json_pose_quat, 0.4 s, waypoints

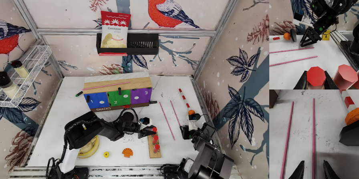R 257 -366 38, 74 18 -64, 12 -98 -14, 32. L 211 -160 105, -6 -98 -18, -100 6 1, 27. Camera -116 -31 883, 63 -2 -77, -1 -100 2
{"right": {"position": [0.257, -0.366, 0.038], "rotation": [0.088, -0.906, -0.029, -0.414], "gripper": 0.032}, "left": {"position": [0.211, -0.160, 0.105], "rotation": [0.468, 0.527, -0.559, 0.437], "gripper": 0.027}}

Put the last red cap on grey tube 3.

{"right": {"position": [0.263, -0.366, 0.035], "rotation": [0.087, -0.905, -0.028, -0.415], "gripper": 0.031}, "left": {"position": [0.211, -0.160, 0.104], "rotation": [0.468, 0.528, -0.559, 0.434], "gripper": 0.042}}
